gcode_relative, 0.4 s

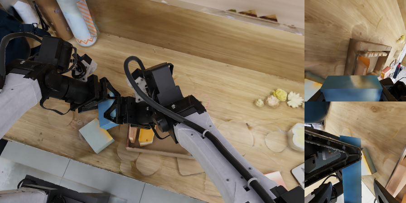R 267 141 123, -13 77 -63, 29 -58 -76, 65. L 308 187 111, 27 -55 -79, 36 -70 62, 68. Camera 110 -4 704, 36 11 -93, 29 -96 0

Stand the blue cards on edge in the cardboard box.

T1 G91 G1 X0.2 Y0.5 Z-0.1 A0.1 B0.1 C0.1 S0.0
T2 G91 G1 X0.2 Y0.3 Z0.3 A0.1 B-0.1 C0.0 S26.9
